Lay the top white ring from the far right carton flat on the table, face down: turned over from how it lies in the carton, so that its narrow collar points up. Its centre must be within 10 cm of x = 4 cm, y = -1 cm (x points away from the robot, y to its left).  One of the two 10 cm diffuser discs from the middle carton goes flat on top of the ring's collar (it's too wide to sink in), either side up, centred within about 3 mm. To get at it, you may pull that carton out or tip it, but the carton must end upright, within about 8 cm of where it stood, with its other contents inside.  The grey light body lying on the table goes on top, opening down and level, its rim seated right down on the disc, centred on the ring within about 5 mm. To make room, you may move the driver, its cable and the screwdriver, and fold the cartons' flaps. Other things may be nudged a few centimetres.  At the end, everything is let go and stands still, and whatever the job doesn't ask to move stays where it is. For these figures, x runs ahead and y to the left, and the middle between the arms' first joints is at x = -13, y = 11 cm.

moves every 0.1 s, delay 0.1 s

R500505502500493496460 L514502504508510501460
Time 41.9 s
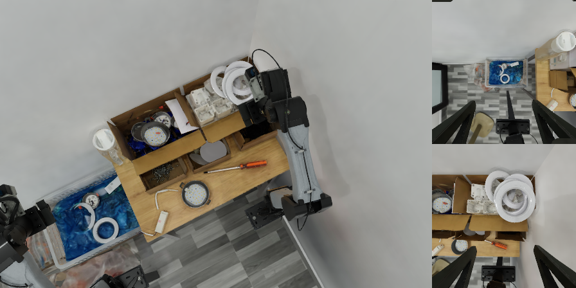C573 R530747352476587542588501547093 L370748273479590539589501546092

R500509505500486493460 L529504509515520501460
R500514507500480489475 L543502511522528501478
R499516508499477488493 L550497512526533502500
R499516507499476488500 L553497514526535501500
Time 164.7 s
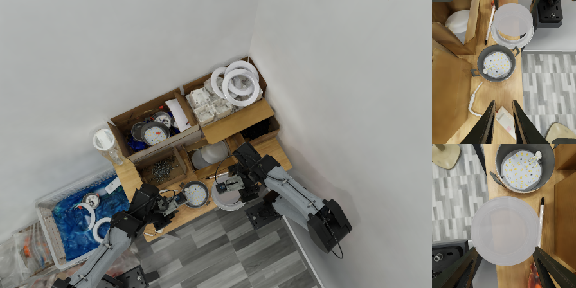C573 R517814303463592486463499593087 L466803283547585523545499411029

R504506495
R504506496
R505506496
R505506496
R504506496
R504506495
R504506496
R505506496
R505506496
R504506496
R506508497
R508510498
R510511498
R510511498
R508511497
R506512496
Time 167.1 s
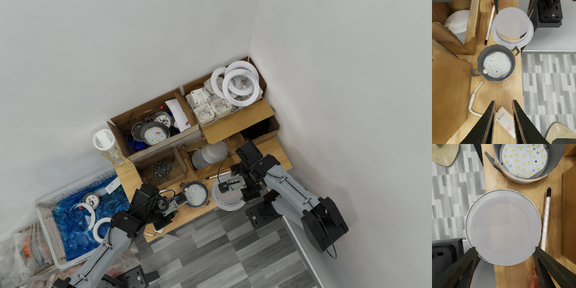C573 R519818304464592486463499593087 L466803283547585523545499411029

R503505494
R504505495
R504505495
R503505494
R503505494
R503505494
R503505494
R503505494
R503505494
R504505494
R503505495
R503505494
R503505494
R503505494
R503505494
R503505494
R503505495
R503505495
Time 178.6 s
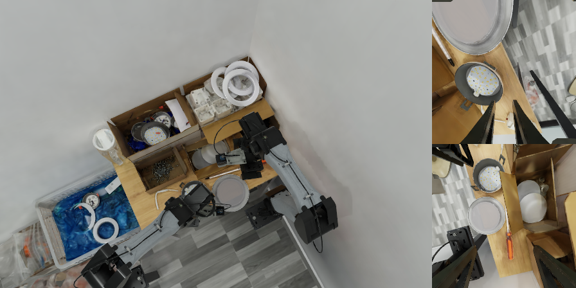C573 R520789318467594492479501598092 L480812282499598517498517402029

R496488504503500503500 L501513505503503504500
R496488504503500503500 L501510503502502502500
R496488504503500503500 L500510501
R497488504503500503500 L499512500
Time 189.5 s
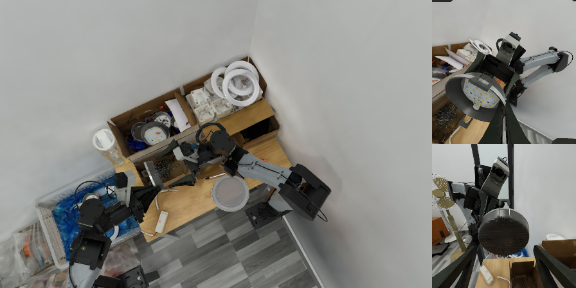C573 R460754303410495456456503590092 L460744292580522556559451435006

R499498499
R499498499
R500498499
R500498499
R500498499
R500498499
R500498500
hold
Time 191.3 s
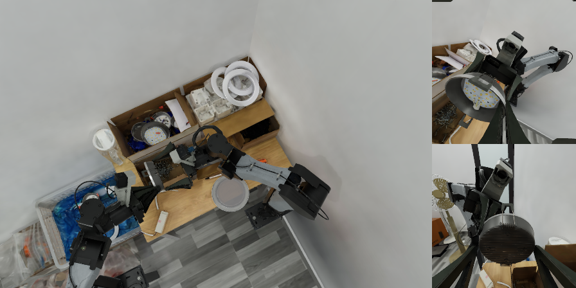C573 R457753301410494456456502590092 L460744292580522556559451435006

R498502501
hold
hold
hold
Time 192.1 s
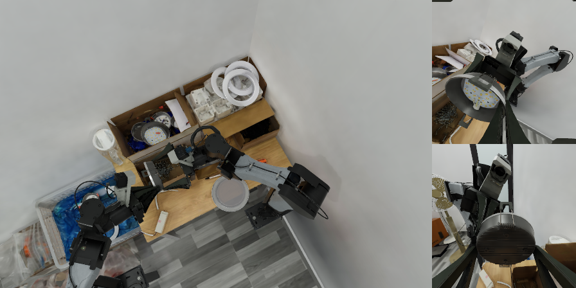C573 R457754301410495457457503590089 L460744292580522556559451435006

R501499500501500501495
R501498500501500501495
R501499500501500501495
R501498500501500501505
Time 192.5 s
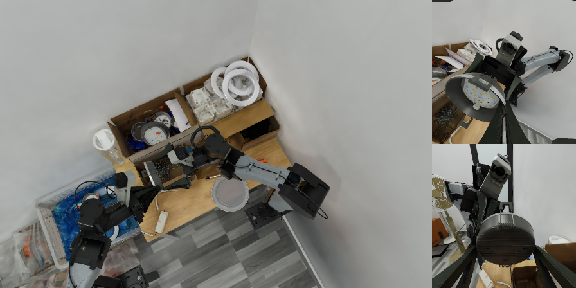C573 R457754301410495457457503590089 L460744292580522556559451435006

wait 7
L501500501500500500517
L501500501500500500517
L500500501500499500510
hold
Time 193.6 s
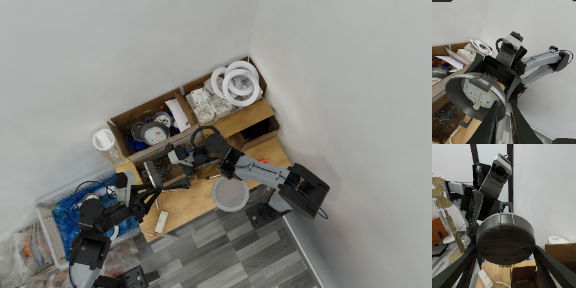C573 R457754301410495457457502590089 L460744292580522556559451435022

hold
L500501502
L485498491
L470495480
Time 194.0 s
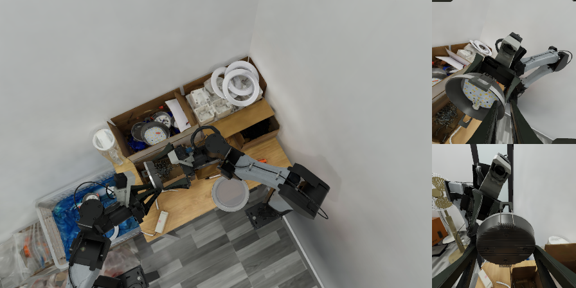C573 R457754301410495457457502590089 L459744291580523556559451436022

R506500503 L459494478506496506500
R511500505 L459496481513495513500
R523508506497503494500 L459501487517492520500
R534517504494506487500 L457502492520490525500
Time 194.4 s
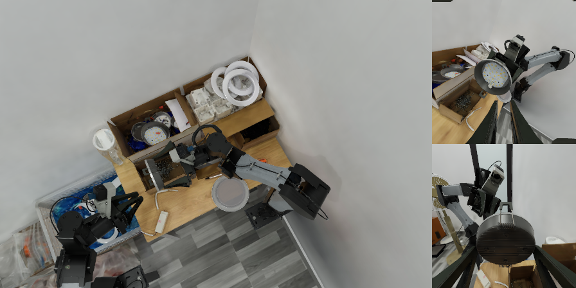C573 R459753303409496460460503591089 L443743284571526565569460440022

R542528501492509479500 L455502494521490529500
R543531499493511476500 L453502495520490531500
R542531500497512474500 L470499497515494523500
R539530503502512473500 L487494498511499515500
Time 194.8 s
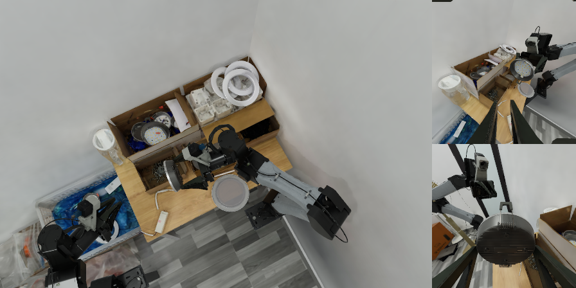C573 R475764301408522468475530592089 L429745282553530579584490447022

R535523508508510473500 L498494499506502508500
R533516510512508475500 L498496501502501504500
R531519509514504473500 L499496501
R530524507514502471500 L499496501
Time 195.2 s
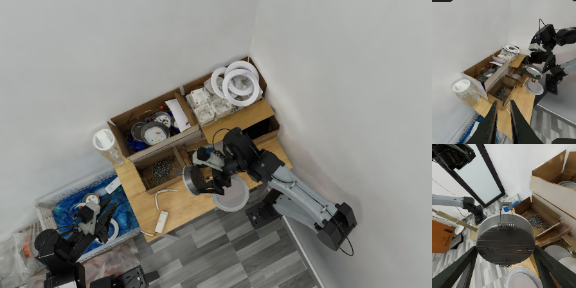C573 R489772301419554477498535593089 L429744281553530580584498445022

R527528505515500470500 L498495501
R526532503515498468500 L498495501
R526535501514497466500 L498495501
R526536502513496465500 L499495501
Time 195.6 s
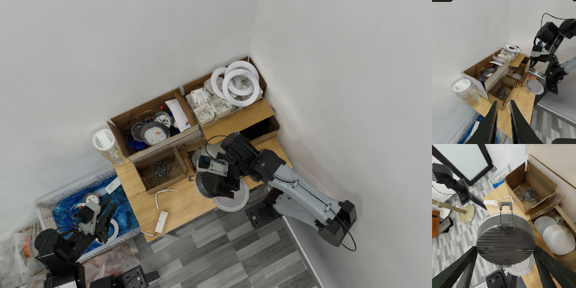C573 R499781300444581484506523597089 L429745281552530580584498445022

R526535502514495465500 L499495501
R527534501514494465500 L499495501
R526533501513494467500 L499495501
R525532503512495469500 L499495501
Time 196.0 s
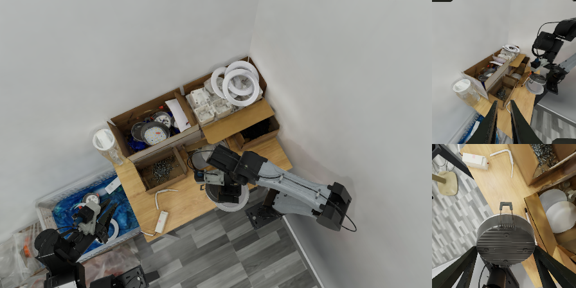C573 R507791298480597490501510599089 L429744281552530580584499445022

R520533504510497476500 L499496502
R518535504507498482500 L499498502
R517540503504500488500
R517543501502501491500
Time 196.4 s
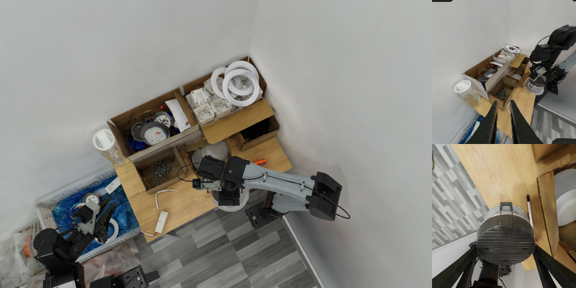C573 R510800299496600498498502600089 L428743281552530580584499445022

R516531498500501492500
R515519497499501492500
R511511497499501494500
R510510497499501494500
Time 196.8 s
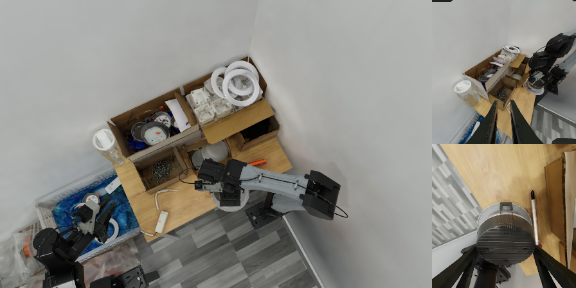C573 R511805300498600499498500600089 L428743281552530580584499445022

R511510497499501494500
R511510497499501494500
R511509496499501495500
R511509496499501495500
R510509496499501495500
R510509496499501495500
R510509496499501495500
R510509496499501495500
R510509496499501495500
R508507497499501496500
R505504499499500497500
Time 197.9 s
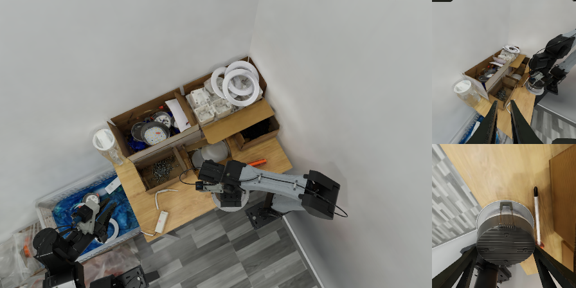C573 R513807299501600499498501600089 L428743281553530580584499445022

R504502499
R503502499
R503502499
R503502499
R503502499
R503502499
R502501500
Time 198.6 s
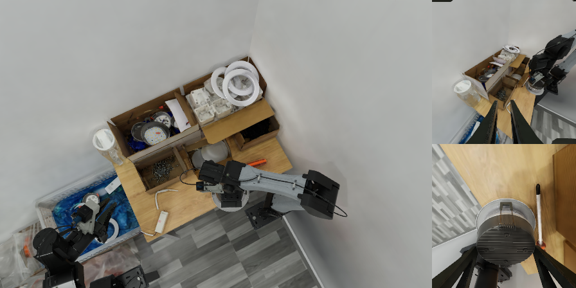C573 R513808299502600499499501600089 L428743281553530580584499445022

hold
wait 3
R503501501
R504503502
R504505501
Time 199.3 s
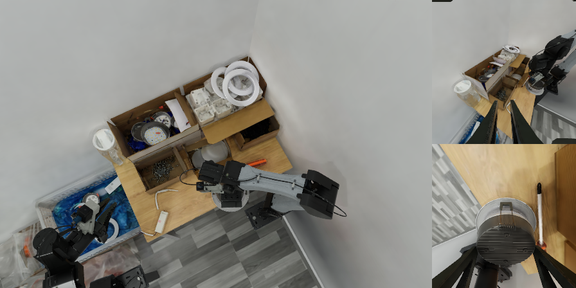C573 R514808299503600499498501600089 L428743281553530580584499445022

R502505501
R499505501
R498505502
R499503501
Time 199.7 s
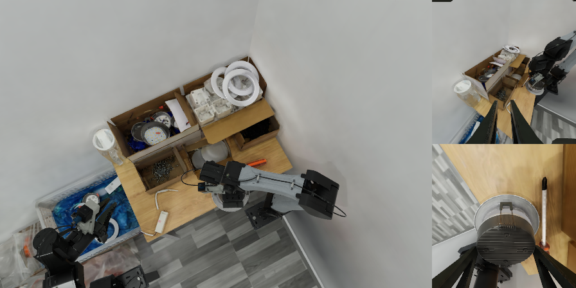C573 R515810299503600498498502600089 L428743281553530580584499445022

R499502501
R498500501
R498500501
R498500501
R498500501
R498500501
hold
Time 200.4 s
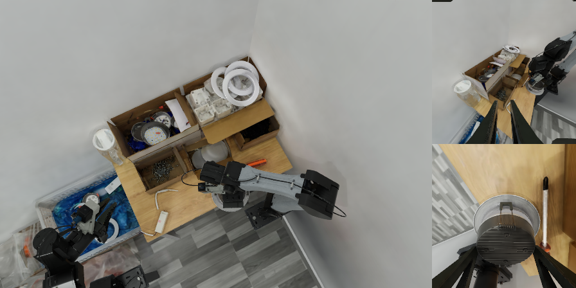C573 R515810299503600498498502600089 L428743281553530580584499445022

hold
hold
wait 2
R499501501
R499502502
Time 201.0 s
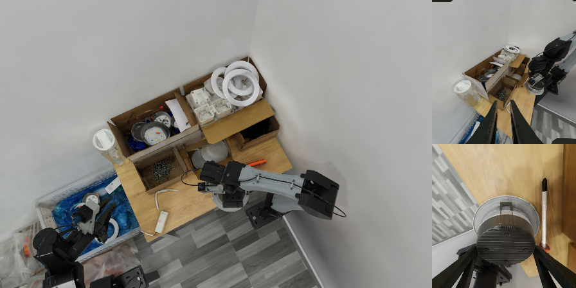C573 R515810299503600499498501600089 L428743281553530580584499445022

R499503501
R500505500
R500505500
R501505500
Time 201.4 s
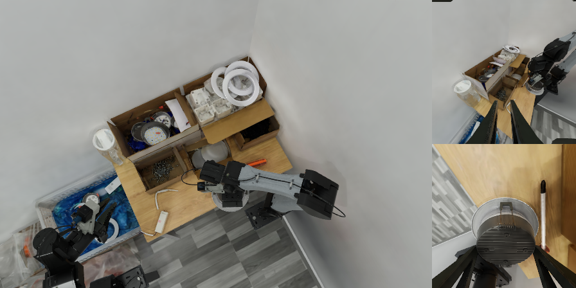C573 R514812299502600499498501600089 L428743281553530580584499445022

R501504500
R501503499
R501502499
R501502499
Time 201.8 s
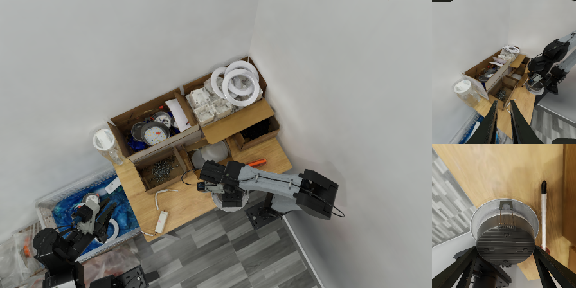C573 R514812300502600499498501600089 L428743281553530580584499445022

R501502499
R501502499
R501502499
R501502499
R501501499
R501500500500501499514
R501498500
R501498501
R501497501
R503496501
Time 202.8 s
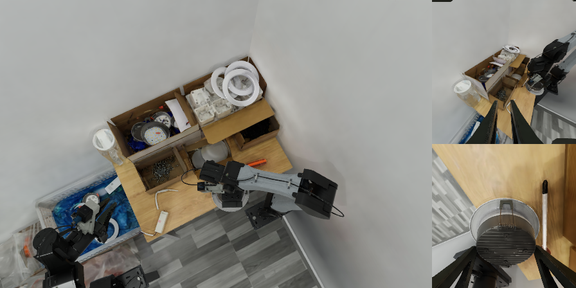C573 R514812300502600499498501600092 L428743281553530580584499445022

R505495501
R508493501
R510491501
R512487501
R513484502
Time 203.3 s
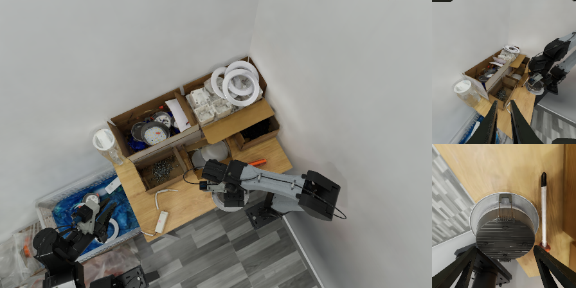C573 R517811300503600498499502600092 L428743281553530580584499445022

R509474505500498502500
R502465508501498503500
R493458516501493510500
R489457521501489515500
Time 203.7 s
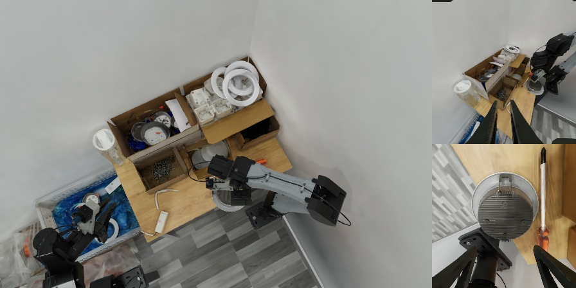C573 R522803302505600497500503600092 L428743281553530580584499445022

R491460524500484518500
R491461523498479520500
R491461522497475521500
R489460521498473523500
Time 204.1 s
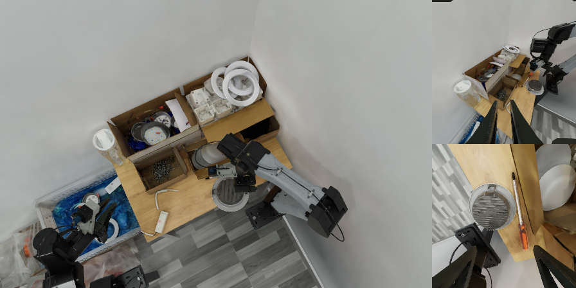C573 R522793311490599496491503599092 L428743281553530580584499445022

R488471512499477518500
R488481503500482513500
R489488498500489508500
R491489498500494506500
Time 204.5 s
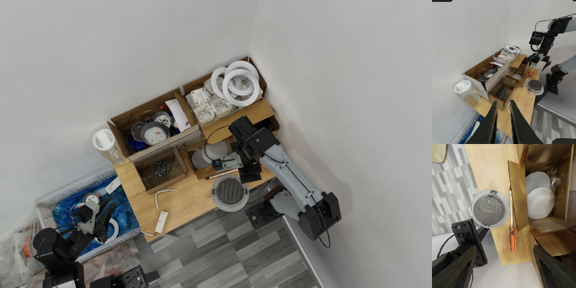C573 R521789315480598491473503596092 L428743281553530580584499445022

R493489499500497505500
R494489500500498505500
R494489500500499505500
R494490500500499504500
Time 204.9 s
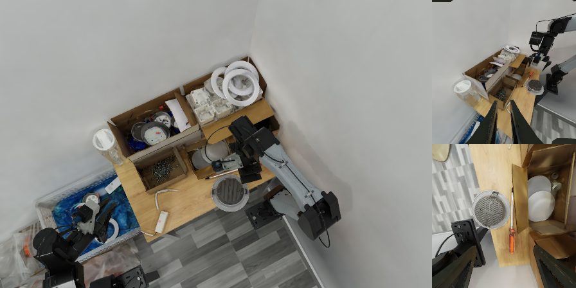C573 R520789315479597491471503596092 L428743281553530580584499445022

R494490500501499504500
R494490500501500504500
R495489500500500504500
R495490499500500504500
R494489500501500504500
R494490499501500504500
R495490499500500504500
R495490499500500504500
R495490499500500504500
R495490499500500504500
R495490499500500504500
R494490499500500504500
R494490499500500504500
R494489499500500504500
R495490500500500504500
R494490500501500504500
R494490500501500504500
R495490499500500504500
R495490499500500504500
R495490499500500504500
R495490499500500504500
R495490499500500504500
R494490499500500504500
R494490499500500504500
R494490499500500504500
R495490500500500504500
R495490500500500504500
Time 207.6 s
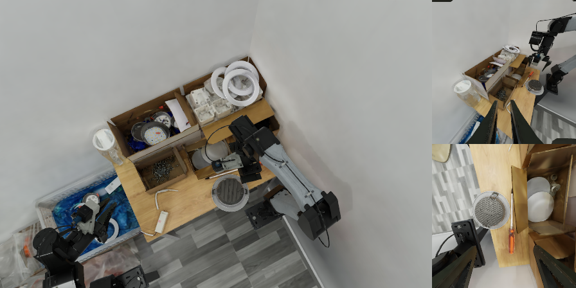C573 R520788315478597491471503596092 L428743281553530580584499445022

done
